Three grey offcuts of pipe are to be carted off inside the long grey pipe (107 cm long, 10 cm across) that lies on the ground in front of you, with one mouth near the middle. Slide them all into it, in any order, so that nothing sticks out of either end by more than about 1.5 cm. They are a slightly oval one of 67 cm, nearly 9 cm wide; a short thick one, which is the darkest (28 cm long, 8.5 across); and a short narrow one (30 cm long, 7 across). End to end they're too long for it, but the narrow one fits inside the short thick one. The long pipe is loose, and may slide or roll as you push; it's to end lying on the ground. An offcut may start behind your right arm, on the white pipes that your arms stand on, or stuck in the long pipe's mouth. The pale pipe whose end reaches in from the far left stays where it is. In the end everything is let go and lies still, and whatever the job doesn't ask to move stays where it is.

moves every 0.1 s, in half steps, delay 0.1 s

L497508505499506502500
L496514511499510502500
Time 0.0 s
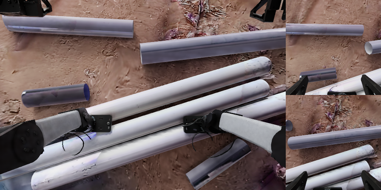C580 R578575315499589545600501501094 L431574314500589546600500500095

L491534527499524506500
L487550539498534508500
L481562549497544510500
L480564558500550512500
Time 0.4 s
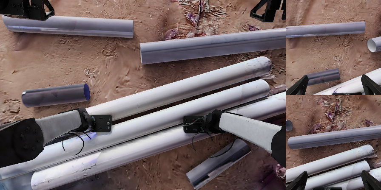C580 R578575315499589545600501501094 L429580317502590544599503490095

L481562561503554511500
L482562562503556511500
L482560562505558512500
L483562560503558511500
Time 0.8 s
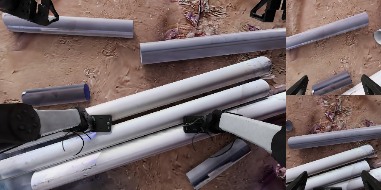C580 R578575315499589545600501501094 L425591325506591540594508467095

L484564558503558511500
L484564558503558511500
L484566555501558510500
L483566553502558508500
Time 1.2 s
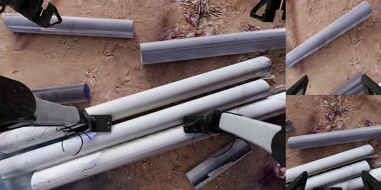C580 R578575315499589545600501501094 L422601334510592537582513444095

L483564553502558508500
L482558554504558509500
L482552559506558510500
L482550559506558510500
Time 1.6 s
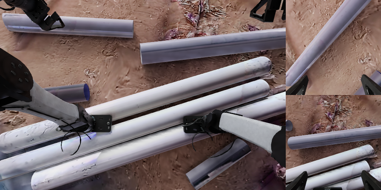C580 R578575315499589545600501501094 L418614342514594530563515424095

L481554556504556509500
L480558553502556508500
L481560552500556507500
L481564549500556507500
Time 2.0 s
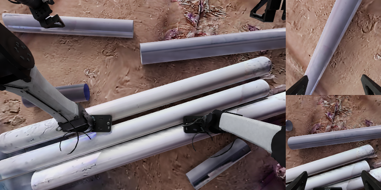C580 R578575315499589545600501501094 L415624351516595527540519410095

L481568544498556508500
L481574540498556508500
L483578537496550507500
L486582529496544507500
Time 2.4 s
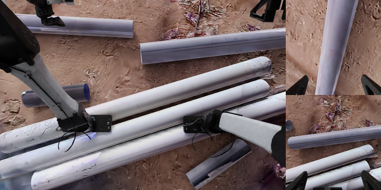C580 R578575315499589545600501501094 L411635361517596523514521403095

L492572518495530504500
L497560510496520502500
L500538504497512501500
L501522503498508499500
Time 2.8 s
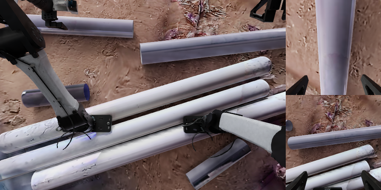C580 R578575315499589545600501501094 L409646364517597520499520402095

L504514498497504498500
L505514496495504497500
L506512494495502497500
L505512491495502497500
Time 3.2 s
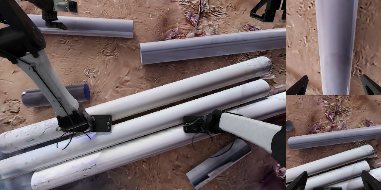C580 R578575315499589545600501501094 L409647365516596521497521402095

L505512491495502497500
L506512490493502496500
L507512488493502496500
L507512488493502496500
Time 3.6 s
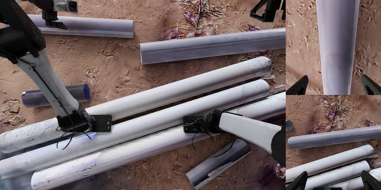C580 R578575315499589545600501501094 L409647366516596521497522403095

L507512488493502496500
L509512489493502496500
L507512488493502496500
L507512488493502496500
L507512488493502496500
L510516487491502495500
L510520487491500495500
L510528487490500494500
L512534488490500494500
L511546493490500494500
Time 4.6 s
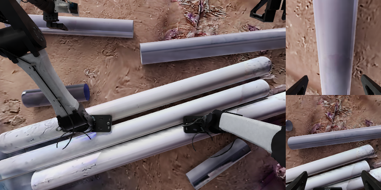C580 R578575315499589545600501501094 L409649365516597519497520402095

L512554495491500495500
L510562503495500497500
L508566510
L508566507
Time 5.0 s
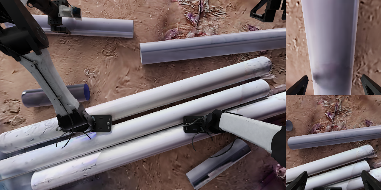C580 R578575315499589545600501501094 L409657365518597517496518402095

L507566504
L507552500
L508538498
L507524495
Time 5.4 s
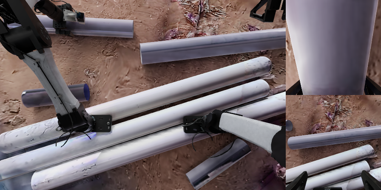C580 R578575315499589545600501501094 L409665367517597517496518402095

L509516493495498497500
L508514491495498497500
L508514491493498496500
L508512491495498497460
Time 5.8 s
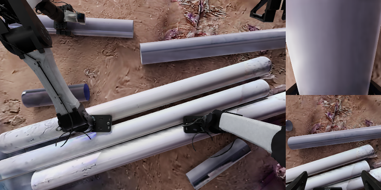C580 R578575315499589545600501501094 L409666367517597517496518402095

L508512491495498497460
L508512486493498496460
L508512486493498496460
L508512486493498496460
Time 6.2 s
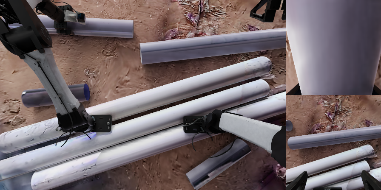C580 R578575315499589545600501501094 L409666368517597518496519402086

L507494488493498496490
L507478488495498497490
L505436491
L502396492498496499490
L501378498
L497372512508498502490
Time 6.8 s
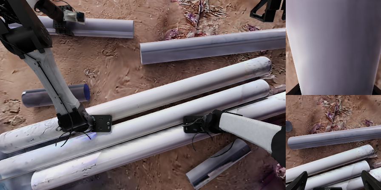C580 R578575315499589545600501501094 L410664366518597513496514401086

L496392519512498503490
L496418519514498504490
L499434513512498503490
L499434513512498503490
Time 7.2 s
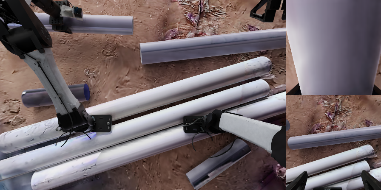C580 R578575315499589545600501501094 L409659366518598512497513401086

L499434513512498503490
L499434513512498503490
L499434513512498503490
L501434514512498503490
L501434514513498501490
L501434514513500501490
L501434514515500502490
L501434514515500502490
L500434516515500502490
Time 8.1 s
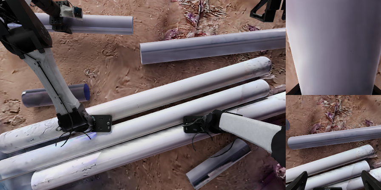C580 R578575315499589545600501501094 L409658366518598512497513401086

L499436518515500502490
L499438518515500502490
L499438518515500502490
L498438520515500502490
L498438520515500502490
L499438518515500502490
L499438518515500502490
L499438518515500502490
L499438518515500502490
L500500500500500500490
L500500500
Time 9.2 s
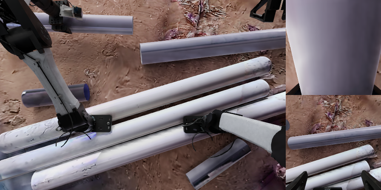C580 R578575315499589545600501501094 L409657366517598513497513401086

L501508498
L501508498
L500492496
L500476493
L499440478496498502490
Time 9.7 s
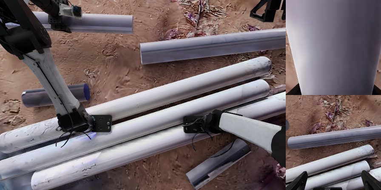C580 R578575315499589545600501501094 L409656365517598512497513401086

L497404470496496507490
L493374445497494512490
L491358425496490519490
L488382393491488523490
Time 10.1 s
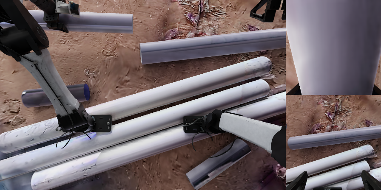C580 R578575315499589545600501501094 L410646360515598510498511401086

L487418372486486524490
L483464355480482526490
L477488354478480529490
L471500364482480531490
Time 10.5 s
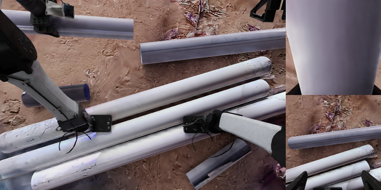C580 R578575315499589545600501501094 L411632340505600505502505400086

L465500378487480534490
L476508410493484531490
L489518436494486526490
L502530473498492520490
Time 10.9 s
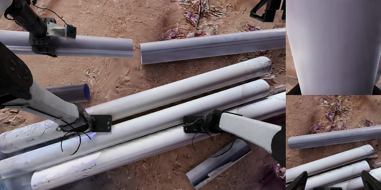C580 R578575315499589545600501501094 L411632319493600497510497401086

L512536495499494513490
L517532510501498510490
L514524513502496508490
L504516509500496507490
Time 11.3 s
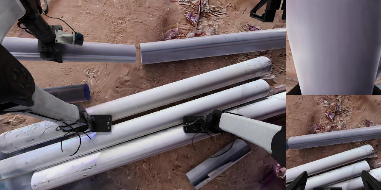C580 R578575315499589545600501501094 L414637317489599496512497401086

L500514504499496506490
L496510500496496507490
L495510497496498507490
L493510496496498507490
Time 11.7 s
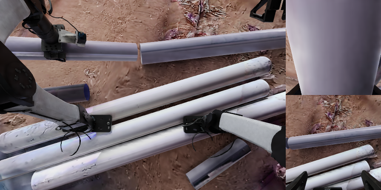C580 R578575315499589545600501501094 L416637319489599498513499401086

L491510495494498506490
L490508494494498506490
L490508494496500507490
L491508495494500506490
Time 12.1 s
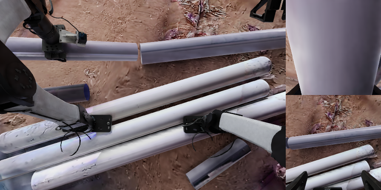C580 R578575315499589545600501501094 L416638319489599498513499401086

L490508494494500506490
L489506496494500506490
L490506497496500507490
L490506497496500507490
L490506497496500507490
L490506497494500506490
L490506494494500506490
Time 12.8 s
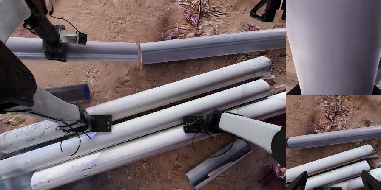C580 R578575315499589545600501501094 L416638319489599498513499401086

L491506495495500504490
L493506496495500504490
L493506496495500504490
L493506496495500504490
L496506495494500506490
L500508493494500506490
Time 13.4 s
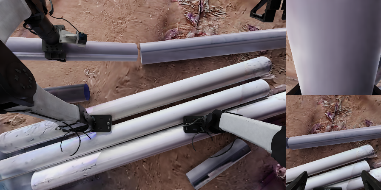C580 R578575315499589545600501501094 L416638318488599498513499401086

L508510491495498509490
L516514489495498509490
L520512489495498509490
L518506492498498508490
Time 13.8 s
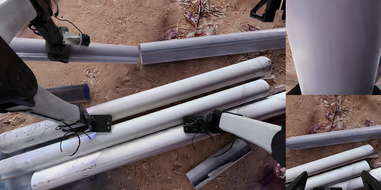C580 R578575315499589545600501501094 L418639317486599495513497401086

L513500498499496506490
L510498499500496507490
L505498499500496504490
L504498498
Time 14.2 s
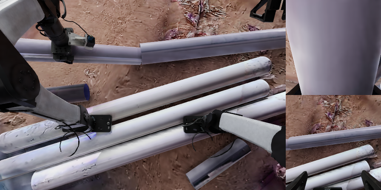C580 R578575315499589545600501501094 L422640317485599495513497401086

hold
L498498496
L496498495
L496498495
